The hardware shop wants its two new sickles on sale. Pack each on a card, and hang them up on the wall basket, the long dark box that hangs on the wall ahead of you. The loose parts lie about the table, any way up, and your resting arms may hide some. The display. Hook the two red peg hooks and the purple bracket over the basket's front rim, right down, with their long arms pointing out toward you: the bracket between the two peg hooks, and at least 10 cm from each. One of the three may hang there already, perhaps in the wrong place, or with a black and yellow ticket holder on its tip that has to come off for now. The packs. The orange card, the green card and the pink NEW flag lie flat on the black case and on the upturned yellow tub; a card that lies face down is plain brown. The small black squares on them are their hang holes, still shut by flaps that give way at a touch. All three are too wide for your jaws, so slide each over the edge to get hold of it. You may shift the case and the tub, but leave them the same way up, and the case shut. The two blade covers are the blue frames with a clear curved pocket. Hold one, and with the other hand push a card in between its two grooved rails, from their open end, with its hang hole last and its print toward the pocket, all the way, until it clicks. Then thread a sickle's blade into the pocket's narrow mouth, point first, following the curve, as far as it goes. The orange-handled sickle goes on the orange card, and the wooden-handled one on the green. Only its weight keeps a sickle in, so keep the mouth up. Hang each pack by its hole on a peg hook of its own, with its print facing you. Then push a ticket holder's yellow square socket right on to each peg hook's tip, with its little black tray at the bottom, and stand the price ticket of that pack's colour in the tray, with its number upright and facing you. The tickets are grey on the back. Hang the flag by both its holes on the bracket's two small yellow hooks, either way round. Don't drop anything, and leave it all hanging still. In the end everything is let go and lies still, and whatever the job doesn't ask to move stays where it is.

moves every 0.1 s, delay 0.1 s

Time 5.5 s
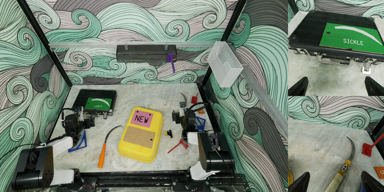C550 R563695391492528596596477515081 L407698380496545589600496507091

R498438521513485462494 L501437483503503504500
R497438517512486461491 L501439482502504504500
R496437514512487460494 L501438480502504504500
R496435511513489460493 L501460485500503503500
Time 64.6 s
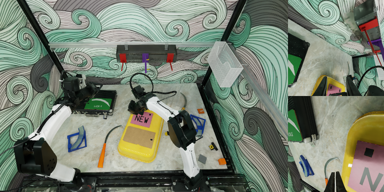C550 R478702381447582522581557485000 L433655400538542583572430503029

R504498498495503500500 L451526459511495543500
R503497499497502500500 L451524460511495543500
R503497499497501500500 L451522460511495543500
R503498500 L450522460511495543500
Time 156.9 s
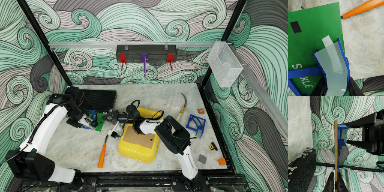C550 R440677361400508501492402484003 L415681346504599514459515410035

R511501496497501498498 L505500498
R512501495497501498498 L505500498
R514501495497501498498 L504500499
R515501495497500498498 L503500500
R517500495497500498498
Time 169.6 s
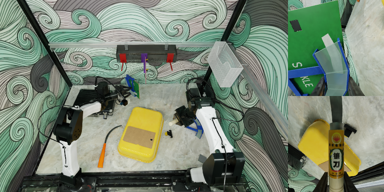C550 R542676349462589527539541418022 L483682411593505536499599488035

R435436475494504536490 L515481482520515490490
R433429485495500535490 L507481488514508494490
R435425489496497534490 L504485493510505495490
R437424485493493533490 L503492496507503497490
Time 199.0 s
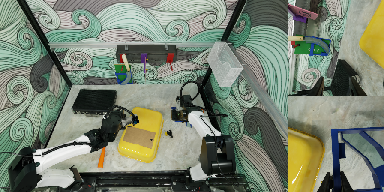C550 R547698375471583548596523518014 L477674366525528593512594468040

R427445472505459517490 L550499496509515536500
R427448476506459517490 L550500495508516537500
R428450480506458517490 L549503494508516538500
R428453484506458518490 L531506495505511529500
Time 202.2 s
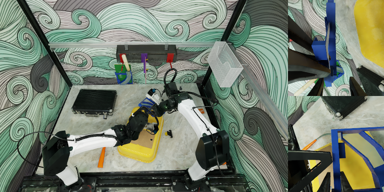C550 R508674369423563514547540579014 L497679369527535590458588479040

R499500498 L502491518503499498500
R498500496 L501491517503499498500
R498500495497499502490 L500491515503499498500
R497500493497498502490 L499492513
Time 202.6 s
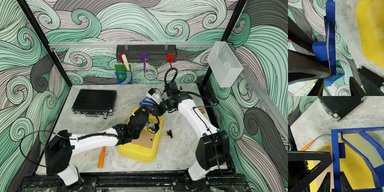C550 R509674370424563516549539578014 L498679371527534590458588479040

R496500493497498502490 L499492512
R496500494498498502490 L499492512
R496500494498498502490 L499492512
R497500494497498502490 L499492511
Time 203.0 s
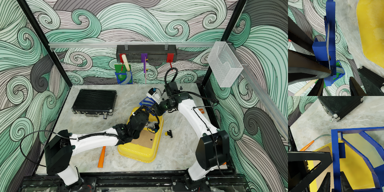C550 R509674371424563517549538578014 L498679371527533590458588480040

R497500493497498502490 L499493511
R496500493497498502490 L499493510
R496501492497498502490 L500494505501500499500
R496501492497498502490 L500496499
R496501492497498502490 L499495495501500499506
R496501493497498502490 L498494492501500500506
R497501493498498501490 L497494491
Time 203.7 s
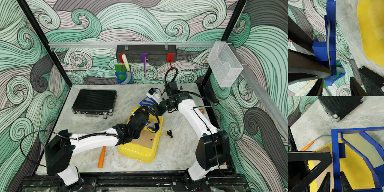C550 R509674370424562516548539578014 L498679371526533591457588480044

R497501494 L495489489500500498505
R497500496 L492484487501500497505
R498500497 L493484488501501496500
L495484491501501496500
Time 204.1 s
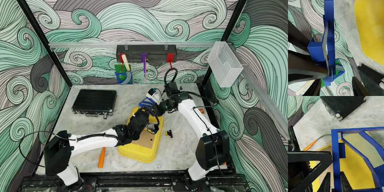C550 R506673366421561510544544578014 L497678369525533591457588480049

R506503509503502498490 L497488493501501497500
R510505515504505496490 L498492493
R510505515504505496490 L498493494
R509505514504504496490 L498493494
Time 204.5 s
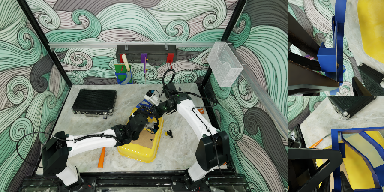C550 R506673365420560509542545579014 L496676369525532591458588480049

R507505511503503497490 L498493494
R504505507502502497490 L498495496
R502504504 L499498498
R500504502 L500502499
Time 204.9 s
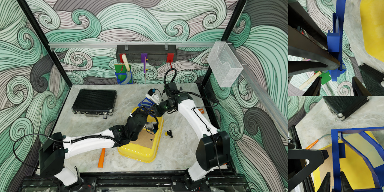C550 R508673368422562513546541579014 L496674367526531591460590481049

R499503501 L500503500
R499502500 L500503500
R499502500 L500503500
R499502499 L500502500
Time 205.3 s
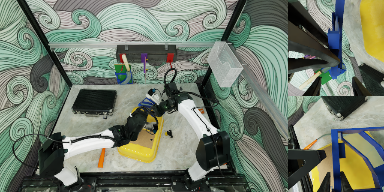C550 R508673368423562514546541579014 L496674367527531591459589481049

R499502499
R499502499
hold
hold
hold
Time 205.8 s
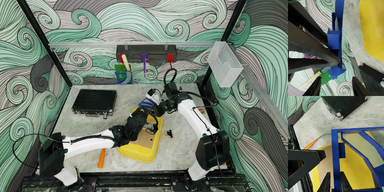C550 R508674368423562513546541579014 L496675367526532591459589481049

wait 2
L501501504
L501502509
L502503512
L504503513
L503502513
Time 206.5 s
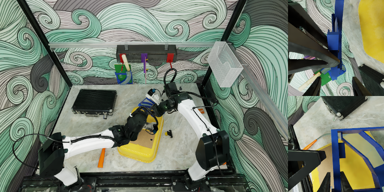C550 R508674368423562513546541579014 L496676368527533591459589480049

L504500513
L506497514
L506496514502500498500
L506496515503500498500
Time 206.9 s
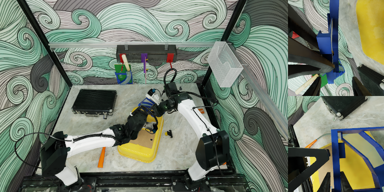C550 R508674368423562513546541579014 L496677370527534590458588479049

L506495515503500498500
L506495514503500499500
L506495512
L506493510
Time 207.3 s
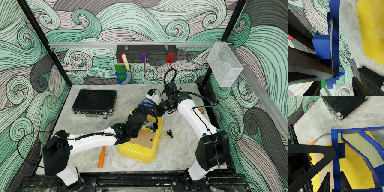C550 R508674368423562513546541578014 L497678372527533590458589480049

L505492509503500499500
L504492508503500499500
L504494508
L503494508
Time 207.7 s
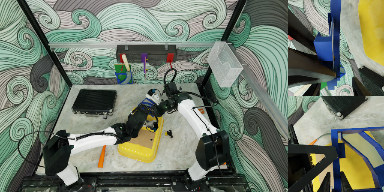C550 R508674368423562513546541578014 L497678372527533590459589480049

L503495507
L502496505
L501497502
hold
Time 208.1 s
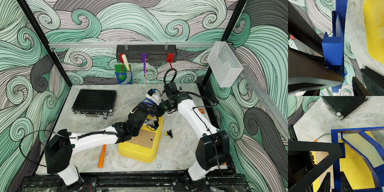C550 R508674368423562513546541578014 L498676374527531591459589482049

hold
hold
L500501500499499500460
L500501500499499500460
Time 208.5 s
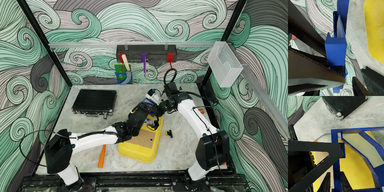C550 R508674368423562513546541578014 L498676374528531591459590482040

L500501500499499500470
L500501499500500499483
L500500499500500499483
L500501499500500499483
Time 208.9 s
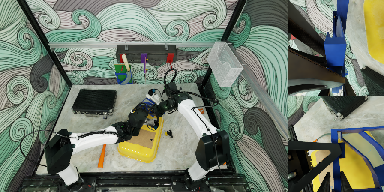C550 R508674368423562513546541578014 L498676374527531591459589482018

L500501499
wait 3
R500500500500500500516
R500500500500500500516
R500500501500500500513
hold
hold
